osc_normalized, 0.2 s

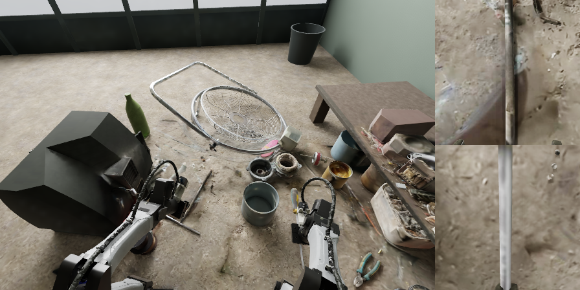R 209 -337 73, 24 -6 -97, -10 -99 4, 5. L 321 138 112, 53 -24 -81, -42 -91 0, 57. Camera -64 -39 884, 68 3 -73, 3 -100 -2

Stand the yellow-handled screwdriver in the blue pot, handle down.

[0.155, -0.081, 0.150, -0.134, -0.045, 0.245, 1.00, 0.000, 0.000, 0.000, 0.000, 0.000, 0.000, -0.21]
